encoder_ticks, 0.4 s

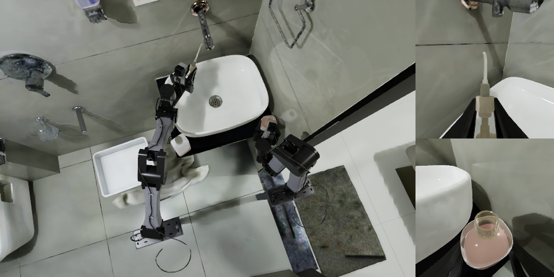R joints 24 109 11 77 52 17, 322 -306 62, 84 -48 -24, -50 -87 0, 66. L joints -24 140 109 32 24 -3, 607 -28 225, 67 -74 0, -74 -67 4, 28. Camera 48 64 1193, 25 -7 -97, -28 -96 0
2322,3288,2176,2919,2638,2243,66,1780,3636,3288,2415,2317,2013,28

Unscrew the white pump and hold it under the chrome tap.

2317,3283,2166,2912,2621,2238,26,1771,3664,3304,2483,2331,2046,0
